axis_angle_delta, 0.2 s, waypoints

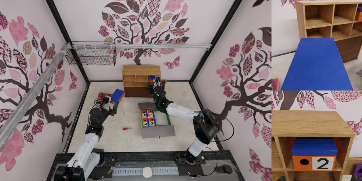R 475 -95 267, 99 -5 -10, -5 -100 3, 77. L 327 217 235, 90 -43 -10, -43 -90 0, 64. Camera -112 77 890, 64 -2 -77, -2 -100 1

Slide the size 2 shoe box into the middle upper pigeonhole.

right position: 0.6 0.2 0.0; rotation: 0.87 -0.49 0.02 1.5; gripper: 7.6
left position: 0.1 0.0 0.3; rotation: -0.30 -0.95 0.05 0.6; gripper: 6.0
